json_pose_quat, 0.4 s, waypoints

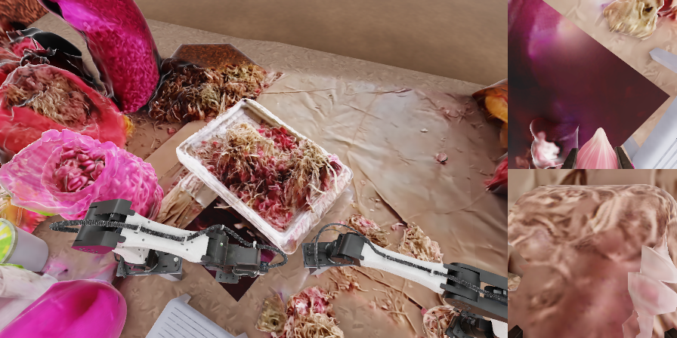R -216 -732 186, 12 -8 -99, -73 67 -15, 79. L -39 25 385, -2 -12 -99, -99 14 0, 26. Camera -174 -36 1244, 50 -1 -86, -4 -100 -1
{"right": {"position": [-0.216, -0.732, 0.186], "rotation": [0.041, -0.404, 0.912, -0.062], "gripper": 0.079}, "left": {"position": [-0.039, 0.025, 0.385], "rotation": [0.048, 0.655, -0.753, 0.041], "gripper": 0.026}}

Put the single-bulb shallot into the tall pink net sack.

{"right": {"position": [-0.161, -0.637, 0.177], "rotation": [-0.003, -0.470, 0.881, -0.059], "gripper": 0.075}, "left": {"position": [0.065, 0.103, 0.473], "rotation": [0.034, 0.776, -0.623, 0.093], "gripper": 0.021}}
